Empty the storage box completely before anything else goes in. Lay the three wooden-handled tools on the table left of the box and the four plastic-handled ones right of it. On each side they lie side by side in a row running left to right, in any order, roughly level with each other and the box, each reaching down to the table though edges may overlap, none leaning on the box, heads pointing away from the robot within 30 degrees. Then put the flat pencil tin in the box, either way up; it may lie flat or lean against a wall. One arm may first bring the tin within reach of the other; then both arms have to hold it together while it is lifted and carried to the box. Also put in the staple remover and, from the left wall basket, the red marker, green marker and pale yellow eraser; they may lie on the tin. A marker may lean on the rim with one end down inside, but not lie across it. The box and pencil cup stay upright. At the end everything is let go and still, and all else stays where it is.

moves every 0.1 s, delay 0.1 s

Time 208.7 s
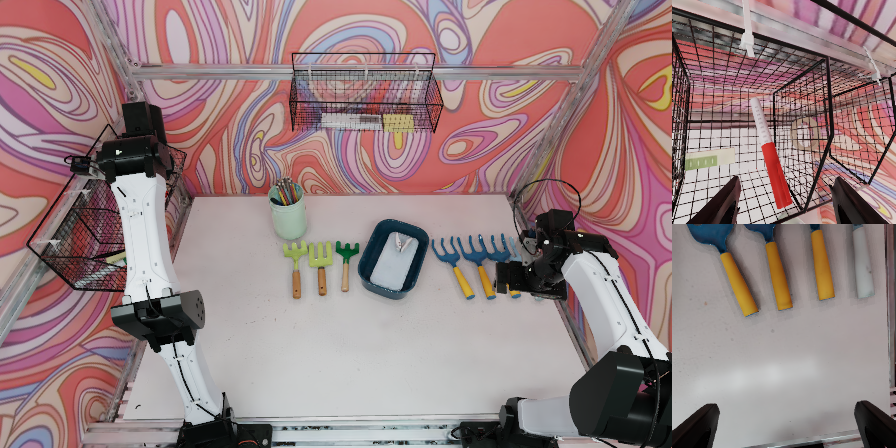C550 R606682350503598521598501482096 L395630385441567544510452587066

hold
hold
hold
hold
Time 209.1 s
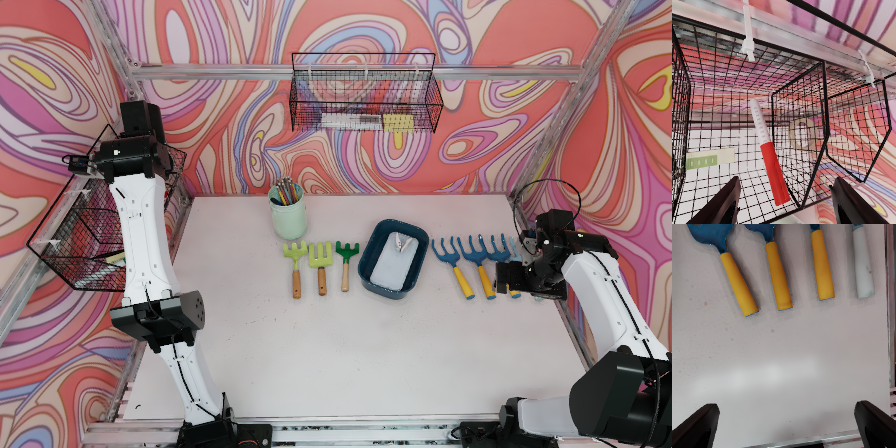C550 R606682350503598521598501482096 L395629385440567545510451587066

L500501502
L500501502
L496507504499499500469
L493513506498499499469
L491520507496499498484
L490524506495499498500
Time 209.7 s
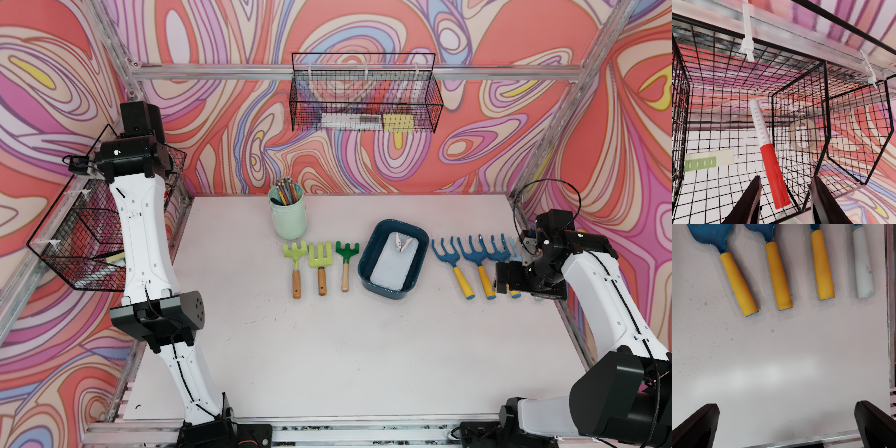C550 R606682350503598521598501482096 L394630385440567544509451587036

L491525507495500497500
L493526507495500496500
L494521506497500495500
L495522507496500494500
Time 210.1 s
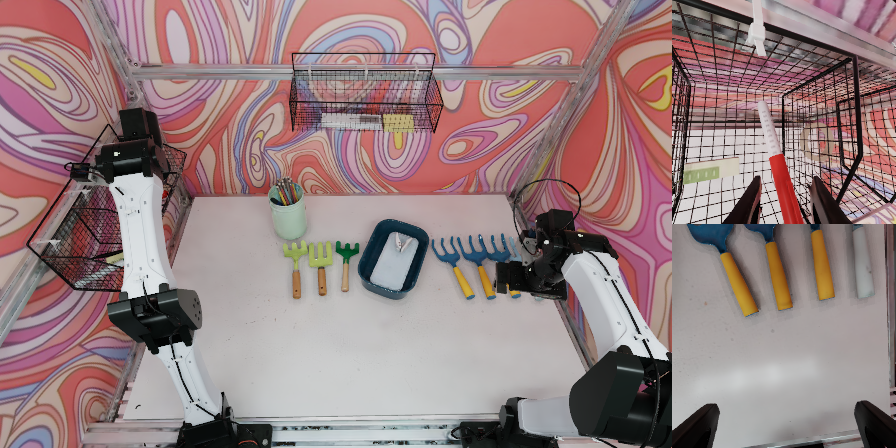C550 R606682350503598521598501482096 L392636386442571540507455589035

L496524507496500494500
L496527508495500493500
L497528508495500492500
L497529508495500492500
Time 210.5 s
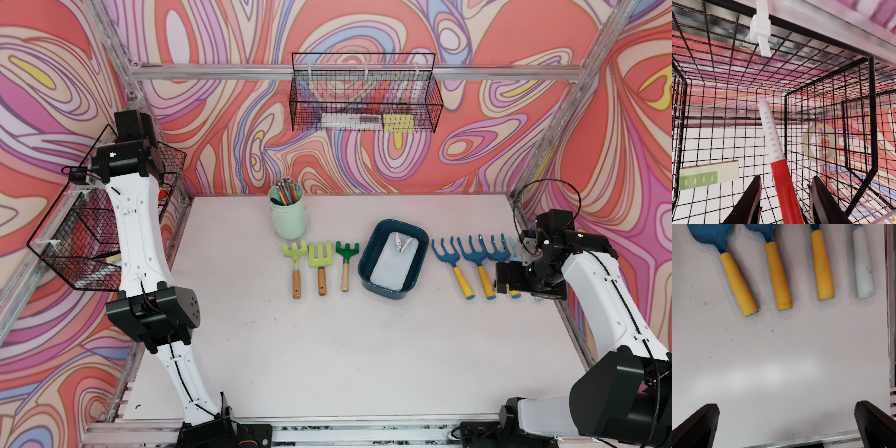C550 R606682350503598521598501482096 L390638387445573540505455589035

L498528507495500491500
L499525506496500491500
L499523505496500491500
L499523504496500492500
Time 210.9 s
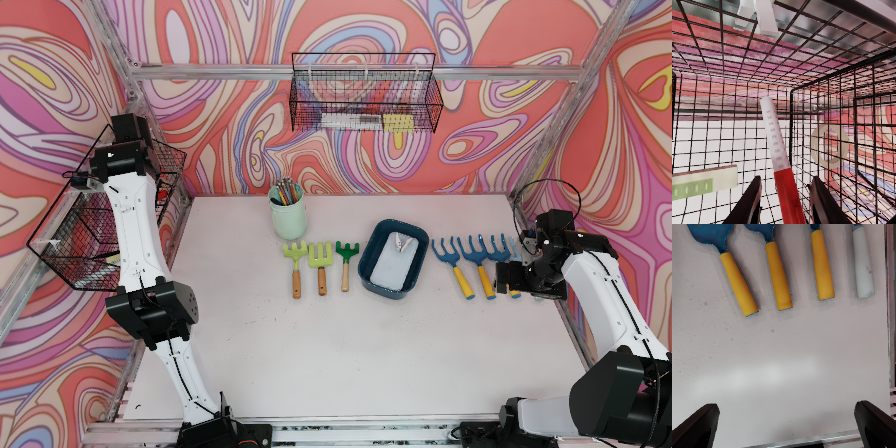C550 R606682350503598521598501482096 L389642388449577539503457590035

L499522504496499493500
L498521503496499493500
L498520503496499494500
L498518503496499495500
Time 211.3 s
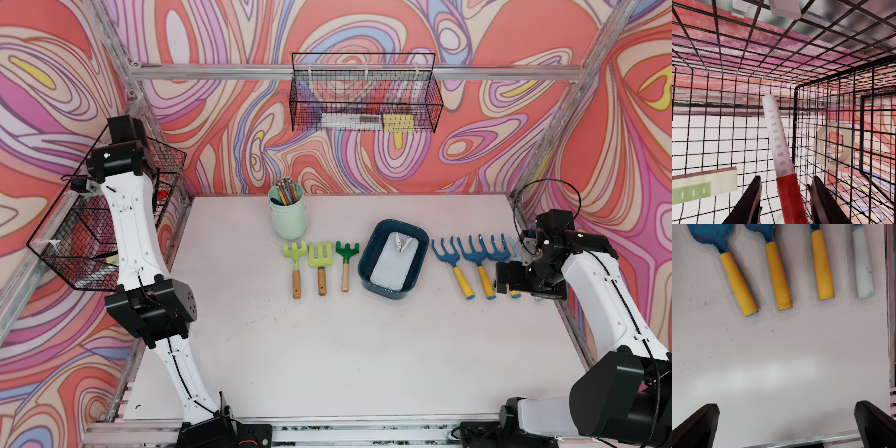C550 R606682350503598521598501482096 L389645388454580538501457590035

L500515503497499497500
L500513503497499497500
L500513502497499498500
L500513502497499498500
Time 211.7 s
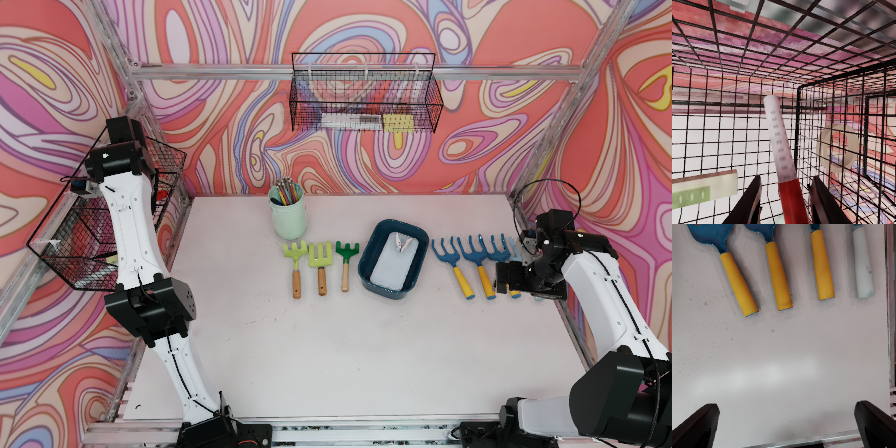C550 R606682350503598521598501482096 L389646388455581538501458591035

L500513502497499498500
L500512502497499498500
L500510501497499498500
L500506500
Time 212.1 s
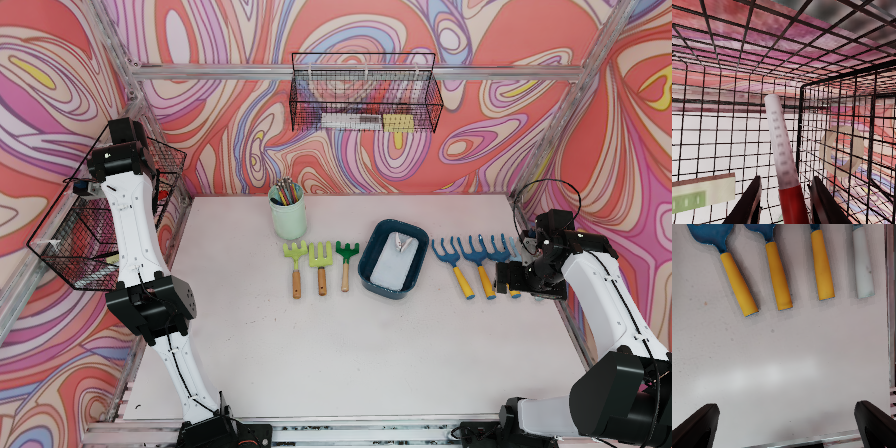C550 R606682350503598521598501482096 L388648389456582537499459591035

hold
L501498498
L501498498
L501498498
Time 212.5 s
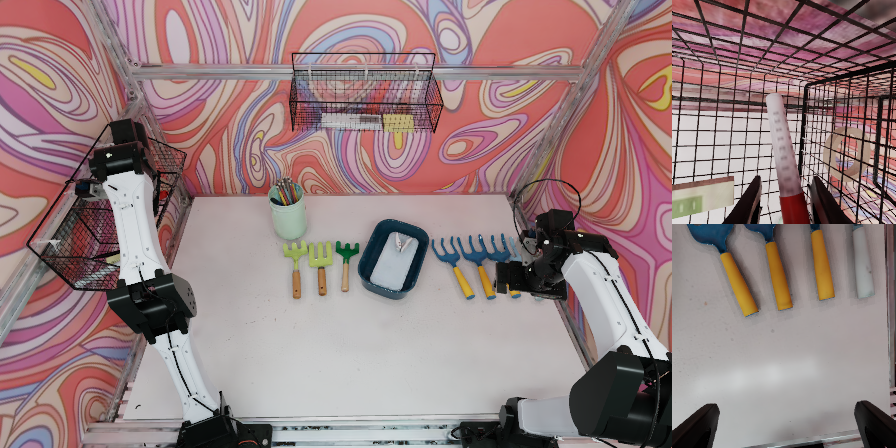C550 R606682350503598521598501482096 L388650389456583535498460592035

L501499499
hold
hold
L500499499501501501465
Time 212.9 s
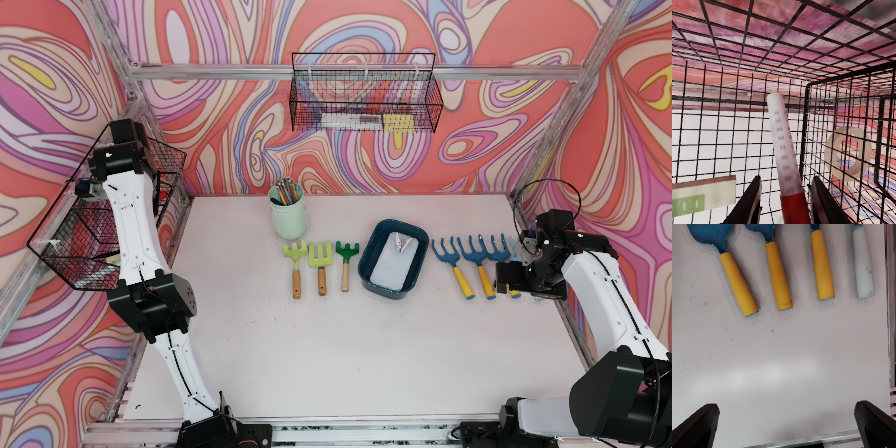C550 R606682350503598521598501482096 L388649389456583535498460592035

L500499499501501501465
L501502495498501500483
L502501497498501500483
L502501497498501500483
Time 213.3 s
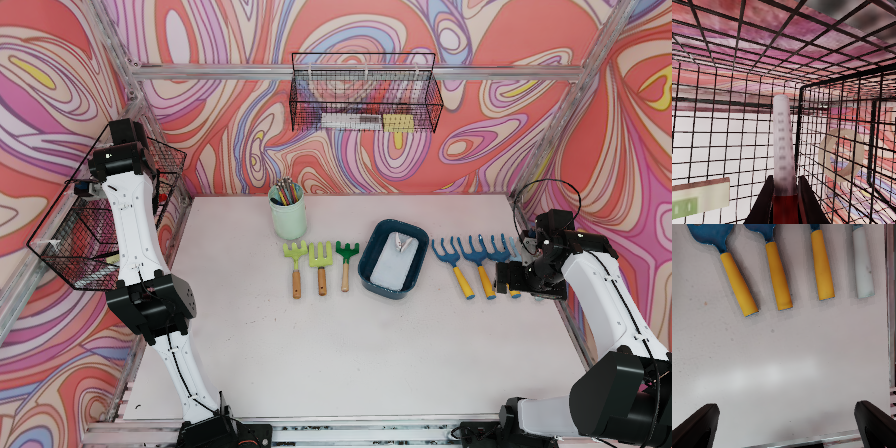C550 R606682350503598521598501482096 L388649390456582537498458591017

L502501497
L502501497
L502501497
L501501497
L501501497
L501501497
L501501497
L501501497
L501501497
L501501497
L501495498500501502490
L501489500502503504490
L501483499503503506490
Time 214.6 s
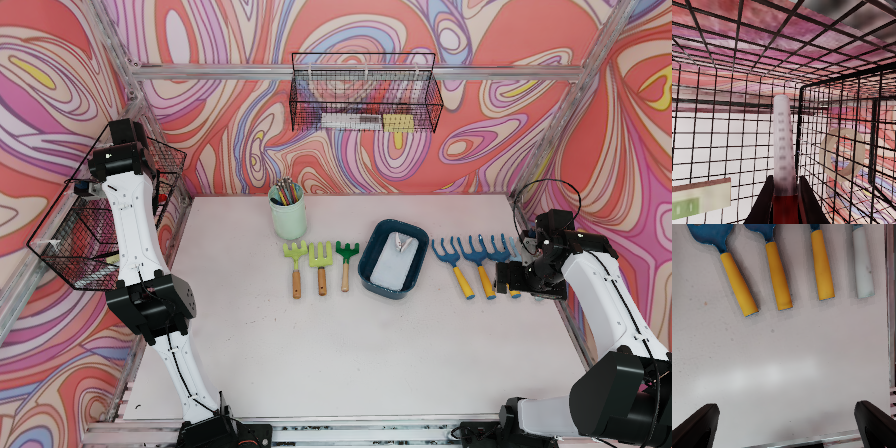C550 R606682350503598521598501482096 L388649390456582537499458591017

L500478498505503507490
L502471500508504508490
L502465502510504508490
L503456501512505510490
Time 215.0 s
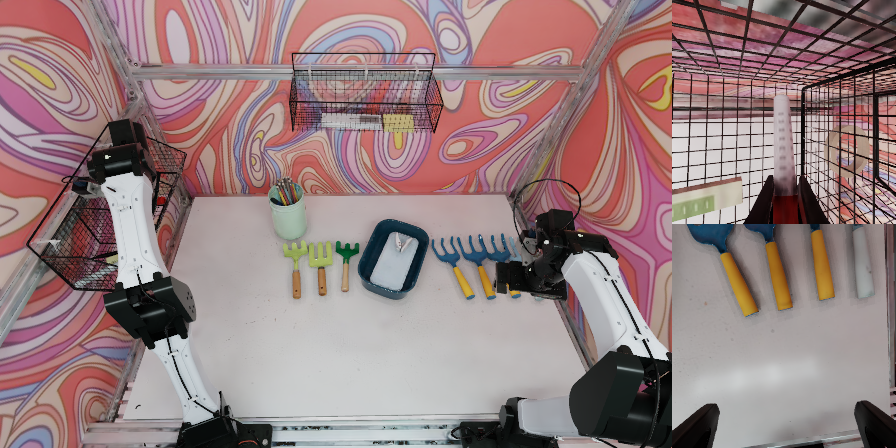C550 R606682350503598521598501482096 L388647388454581536505462592017

L504450501514505511490
L503443501517505512490
L501440502518505513490
L502439501519503514490
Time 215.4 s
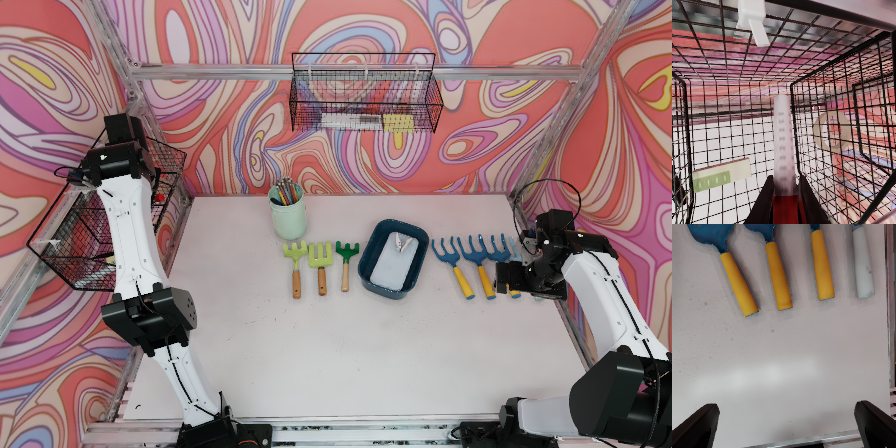C550 R606682350503598521598501482096 L391639384452577542516460590017

L504438501519503514490
L528448503516506512490
L548458505513509510490
L566464512512513509490
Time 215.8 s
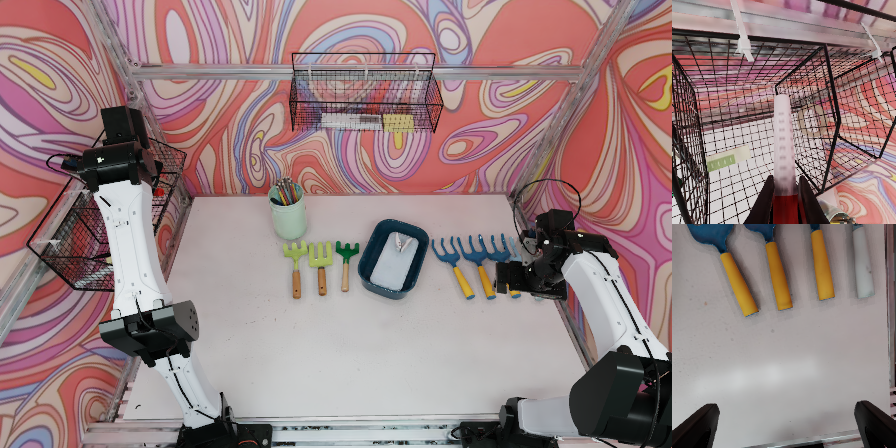C550 R606682350503598521598501482096 L395630381450571549525458587017

L570467516512514508490
L571470522514516509490
L573472526516518509490
L574486523516523510490
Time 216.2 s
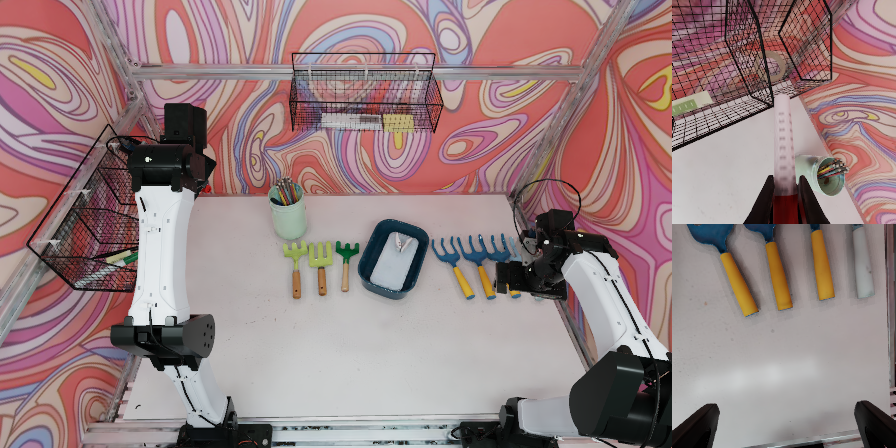C550 R606682350503598521598501482096 L422625383458568560547460578017

L574496520516527511490
L572508517515529511490
L573508521518531510490
L575510524518533509490
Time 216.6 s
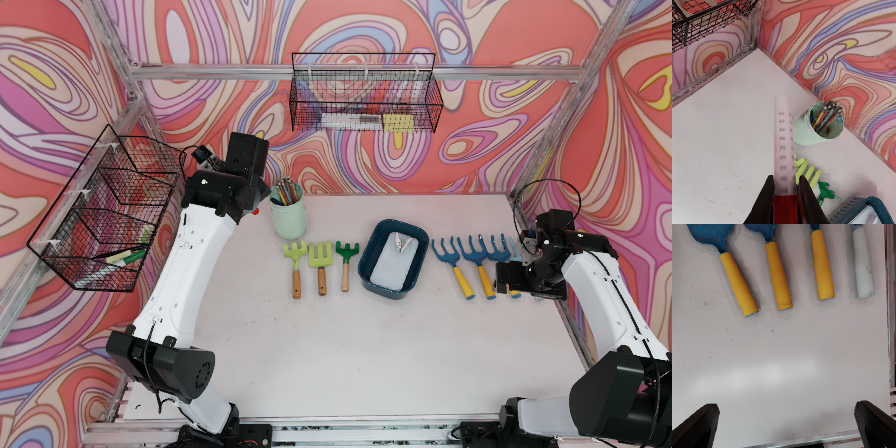C550 R606682350503598521598501482096 L448636383472567568575472559017

L578511525518535508490
L582511525517536507490
L585511523517537506490
L585511522516537504490
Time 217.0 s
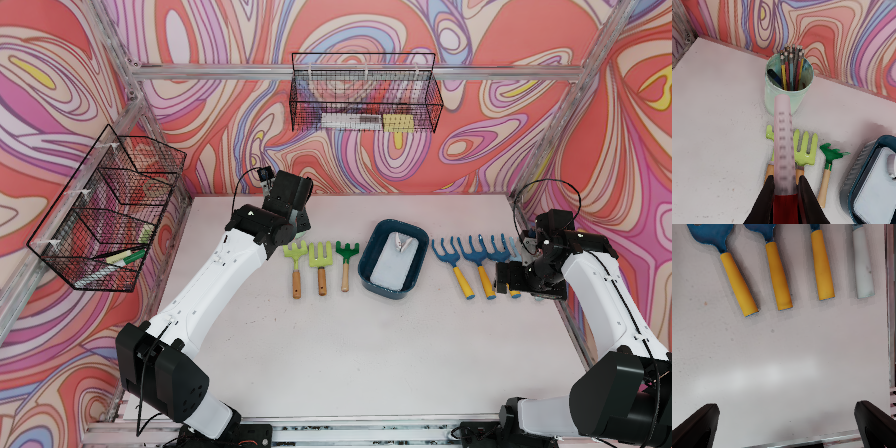C550 R606682350503598521598501482096 L473654382492566574597488520017

L586515523515536504490
L586521525513533503490
L587525524512530502490
L587526523511525500490
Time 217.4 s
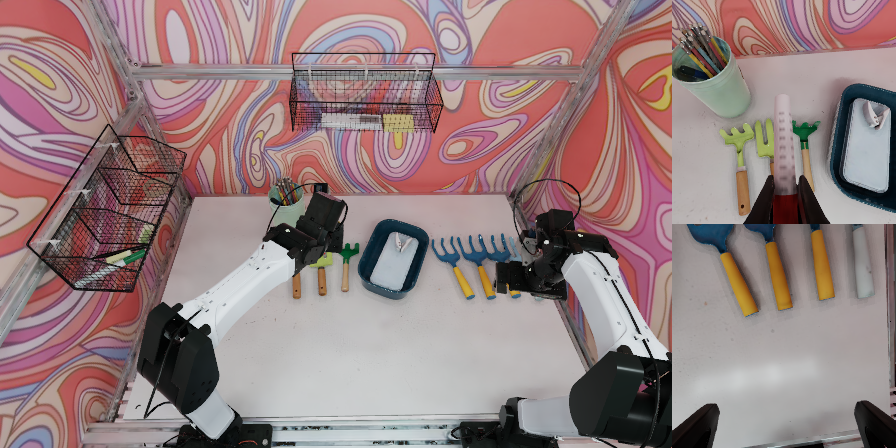C550 R606682350503598521598501482096 L493666382511566574599499486017

L586524522512521497490
L587524521512516495490
L589520522512512492490
L588515523512509490490
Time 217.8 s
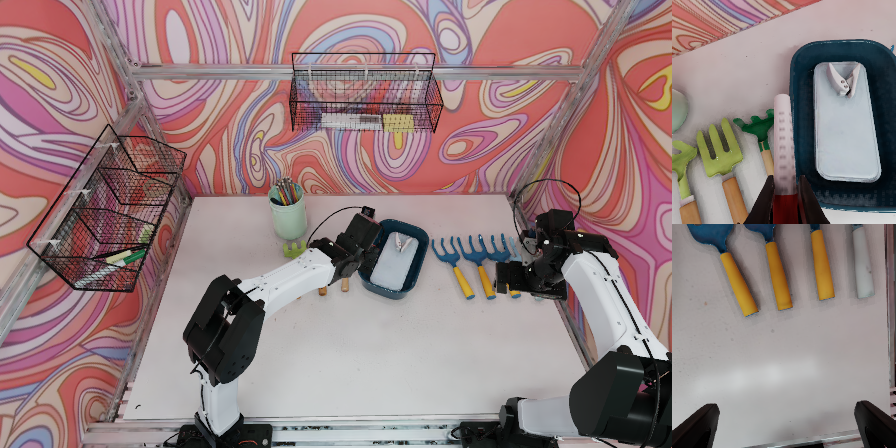C550 R606682350503598521598501482096 L518688382523572566590510458017

L584515522511506490490
L570513522510503490490
L558512521509500491490
L541507521508498491490
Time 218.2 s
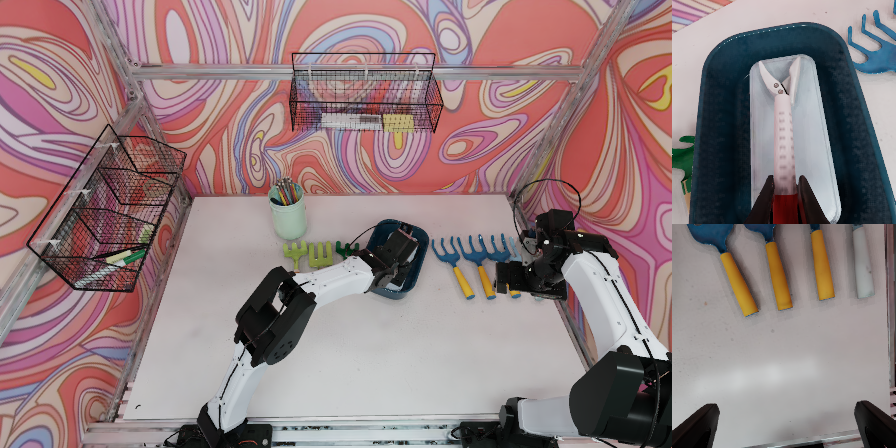C550 R606682350503598521598501482096 L540703382528573562584512448017

L530502521507497491490
L521499519507496491490
L518498518507496491490
L516497517506496491490
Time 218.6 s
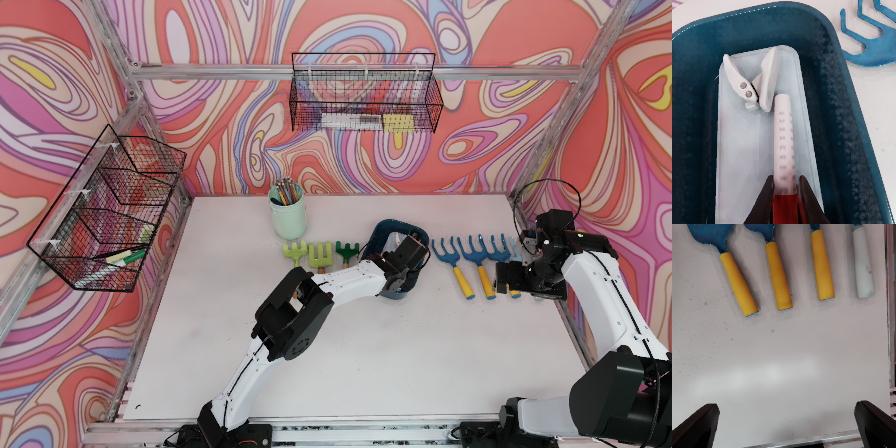C550 R606682350503598521598501482096 L545710383527574561583514447017

L517496517506496491490
L516496515506497491490
L515495514506497491490
L514495513505497491490
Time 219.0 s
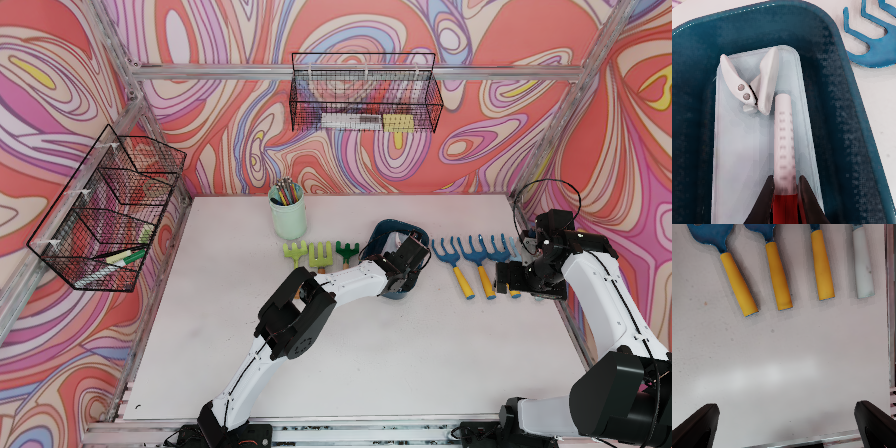C550 R606682350503598521598501482096 L545711384527574562584515447017

L514495513505497491490
L514495513505497491490
L514495513505497491490
L513495512505497492490
L511494509504498493490
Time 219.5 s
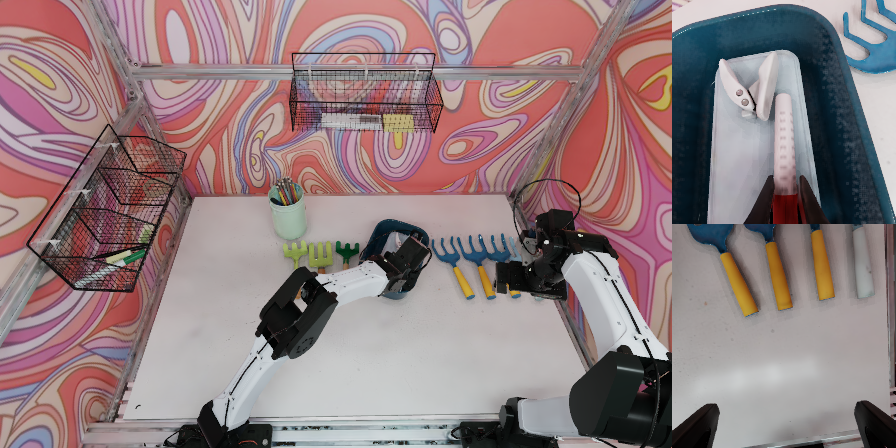C550 R606682350503598521598501482096 L547711386527572563584514448017

L508493507503498494490
L506493504503499496490
L504492503502500497490
L503492503502500497490
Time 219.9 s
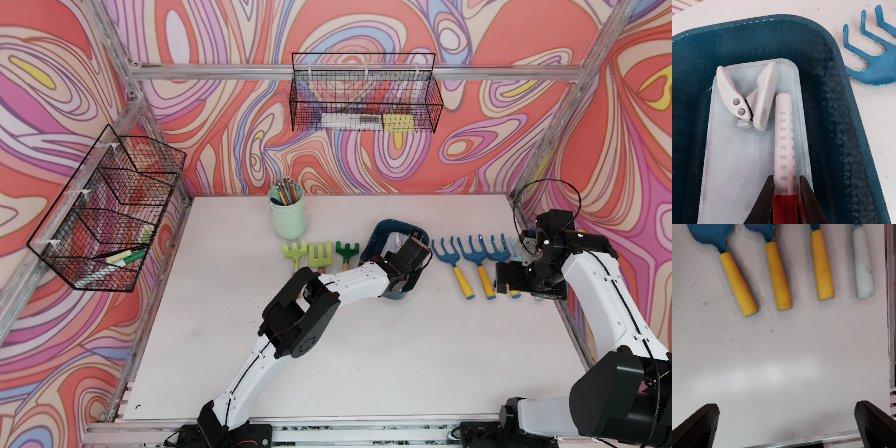C550 R606682350503598521598501482096 L548712387529570565586512450017

L503493502
L502494501
L501496500
L500497500
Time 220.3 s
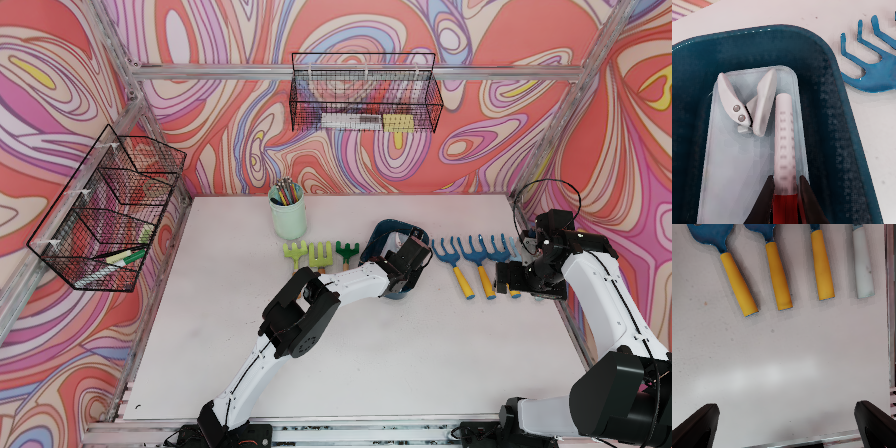C550 R606682350503598521598501482096 L549711388530569566586511450017

L500497500
L500497499
L500498499
L500498499
L500498499
L499498499
L499498499
L499498499
L499498499
L500498499500500500515
L499498499500500500515
L496490497500500501513
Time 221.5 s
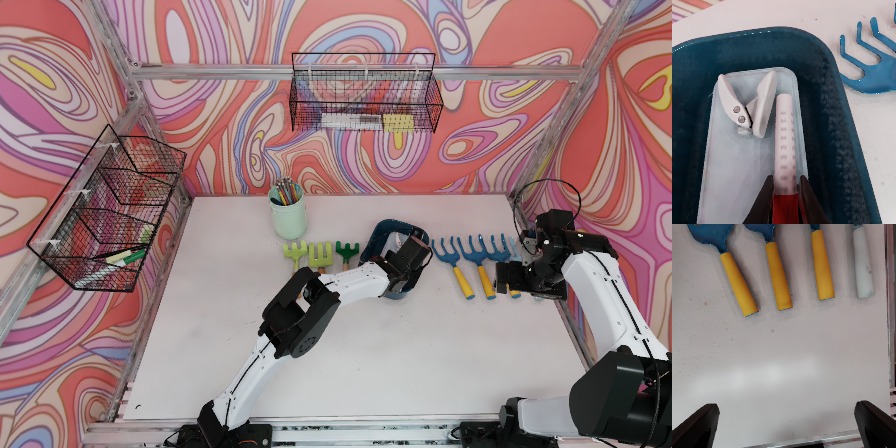C550 R606682350503598521598501482096 L549711388530569566586510450024

L493482494499501502500
L491460492500503502500
L489441492500504503500
L466439488498505507500
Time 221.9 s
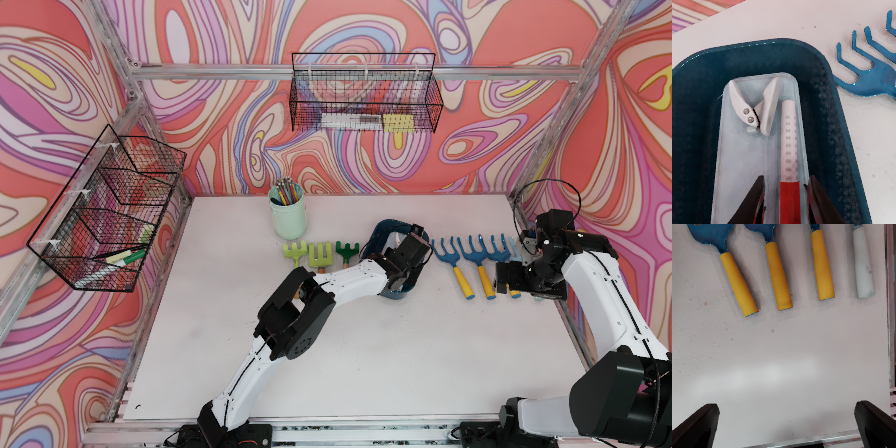C550 R606682350503598521598501482096 L548704387531569566586510449031

L444443486496506512500
L425454481493507516500
L412468481490506520500
L410480479488506522500
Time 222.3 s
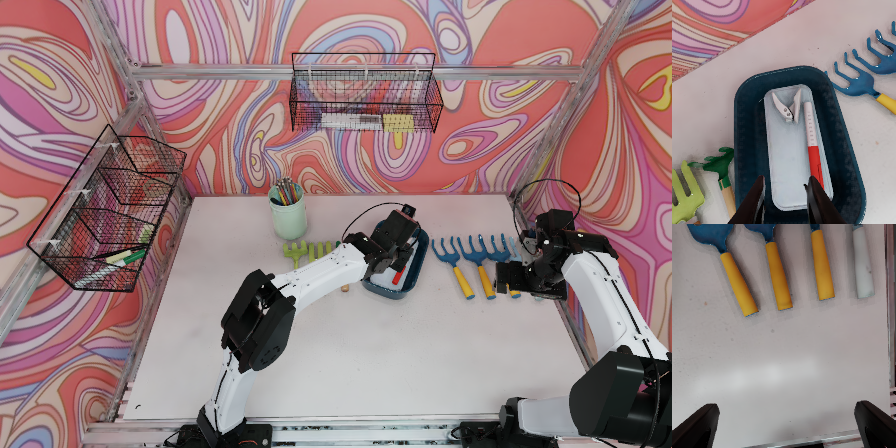C550 R606682350503598521598501482096 L534681383530570565582515445031

L413485474487508523500
L414485471486509523500
L415482471486510522500
L415478472487510522500
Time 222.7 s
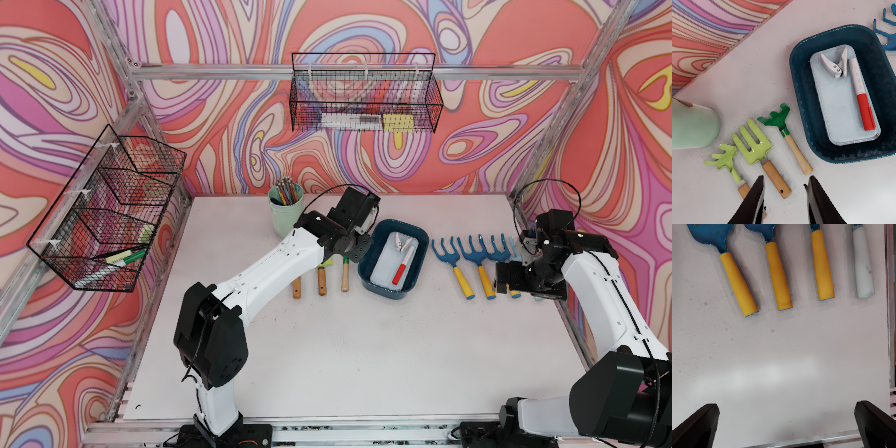C550 R606682350503598521598501482096 L507670378520578559577524441031

L417474473488510521500
L420468474490510519500
L421464473491510518500
L423463471492510518500
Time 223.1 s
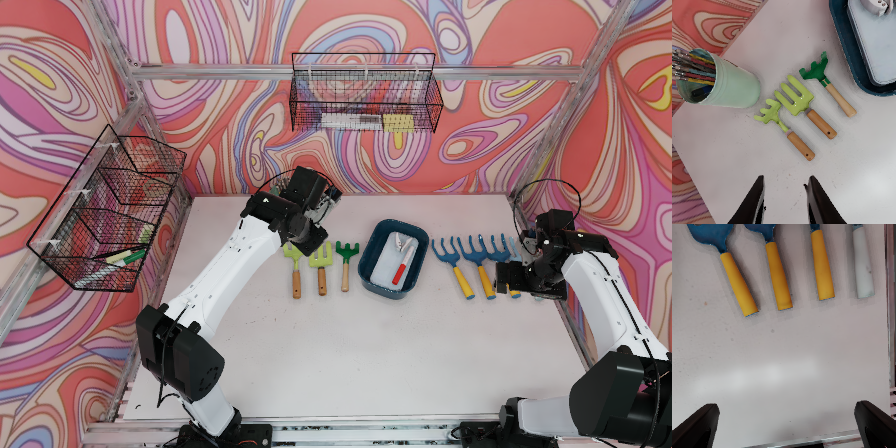C550 R606682350503598521598501482096 L480659374508585553570533436031

L425464469493511518500
L428465466495512518500
L430466464496512518500
L434464464498513516500
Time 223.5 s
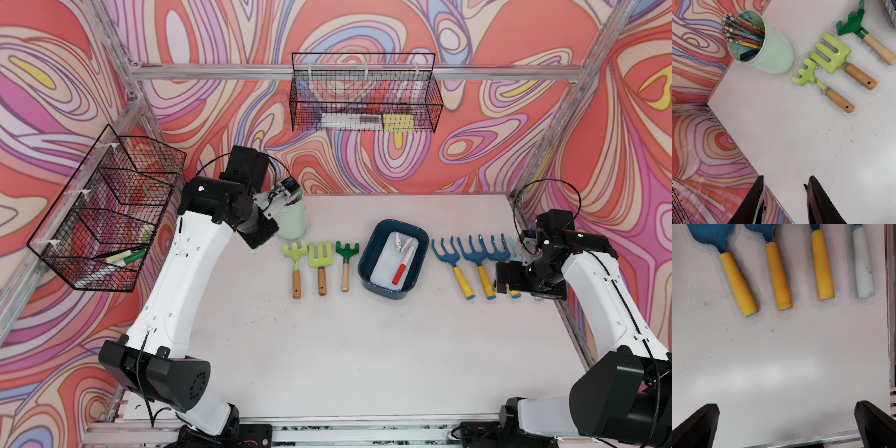C550 R606682350503598521598501482096 L455644368498585553561543433031

L438462466500513515500
L438468472500512513500
L438475477500511511500
L438489485497509509500
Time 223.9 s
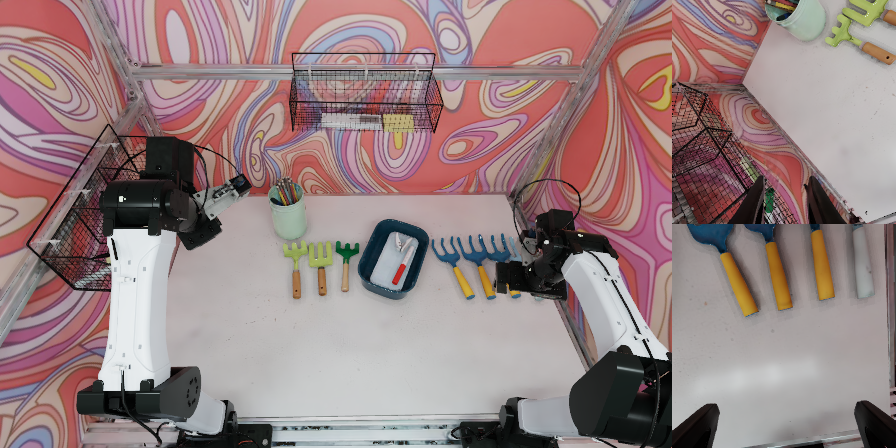C550 R606682350503598521598501482096 L431630359488580558551555434031

L440498491496508506500
L442506497495505503500
L440511502494503501500
L453522508491502497500
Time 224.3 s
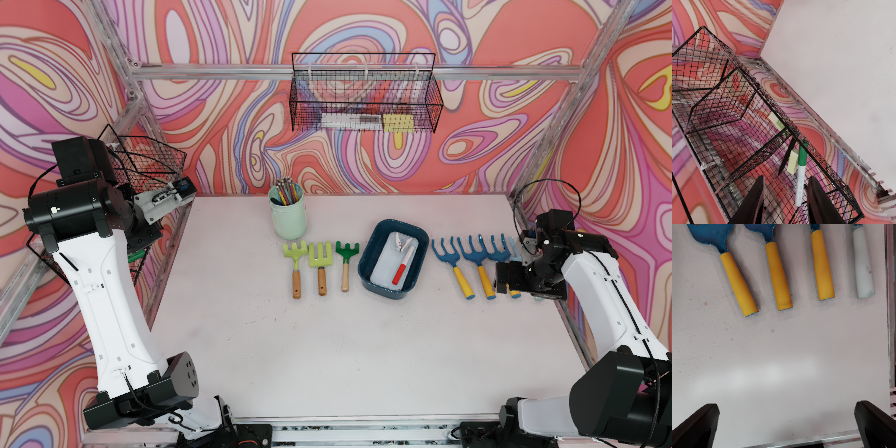C550 R606682350503598521598501482096 L411625354480578559548560436031

L466530511490502494500
L484531511490504493500
L493526508492503493500
L498518504494502494500
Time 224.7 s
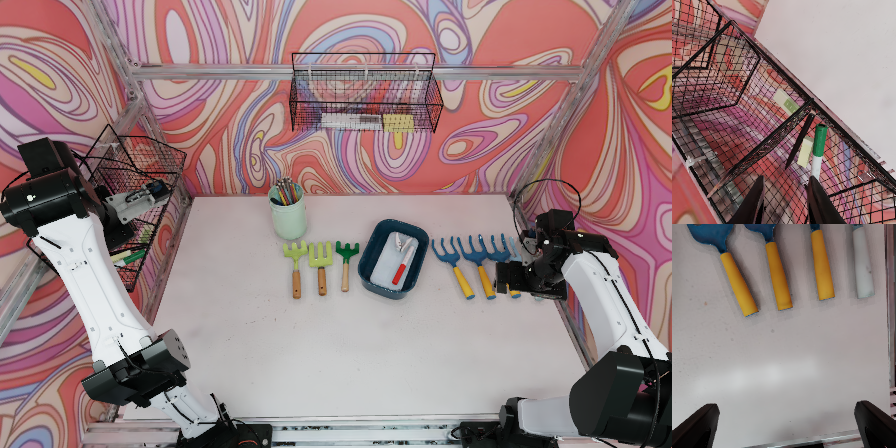C550 R606682350503598521598501482096 L396631357480583553550555433031

L500515502495502494500
L500514502495502494500
L499514502495501495500
L499513502496501495500
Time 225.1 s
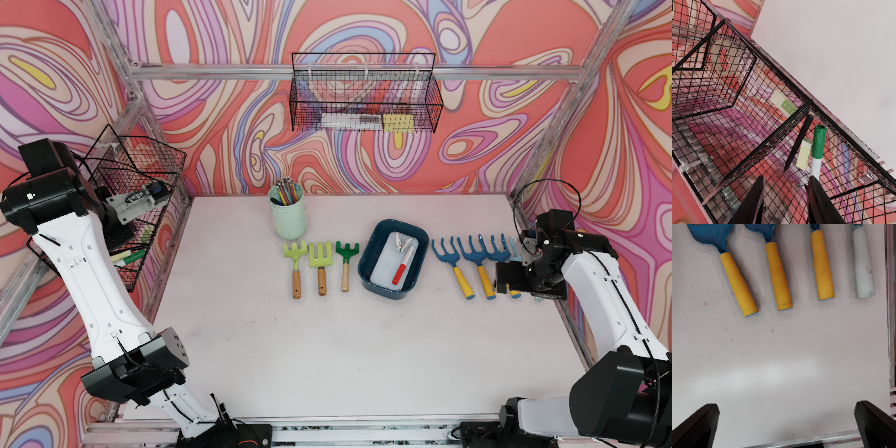C550 R606682350503598521598501482096 L396632357481584552550553432031

L500511502497501496500
L500509501497501496500
L501507501498501497500
L500505500
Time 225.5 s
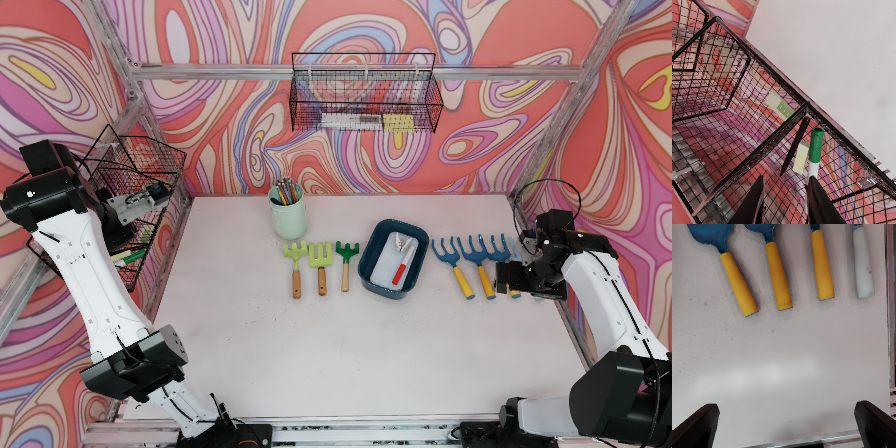C550 R606682350503598521598501482096 L396635358484585550551550430031

hold
hold
hold
hold
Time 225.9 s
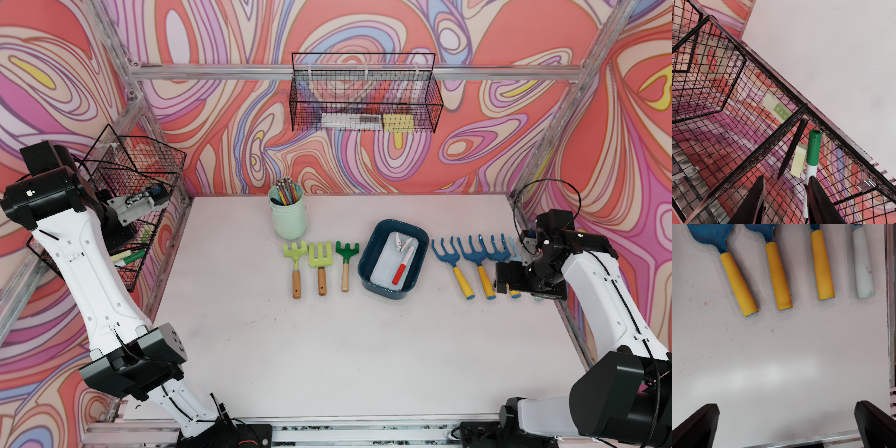C550 R606682350503598521598501482096 L395636358486586549551549429031

L500507501497500499495
L500514503495500497495
L499520504493500496500
L498526506491500495500
L499527505491500494500
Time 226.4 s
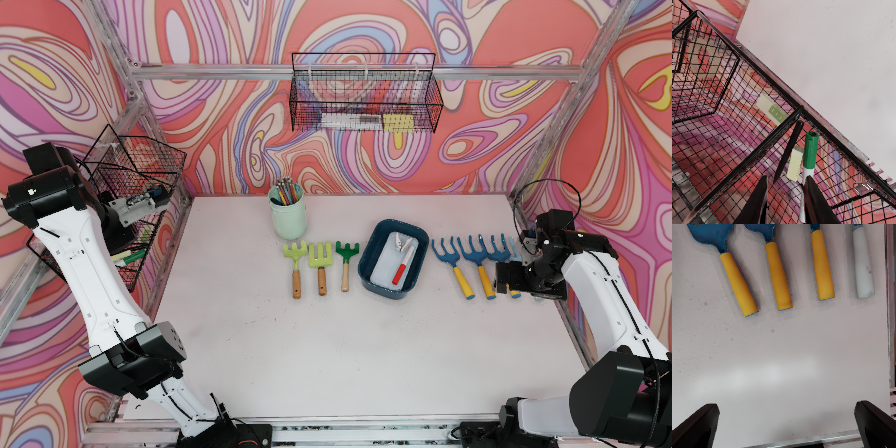C550 R606682350503598521598501482096 L395638358488588546552545428026

L499525503492500495500
L500522500493500496500
L500520499493500496500
L499518499494499496500
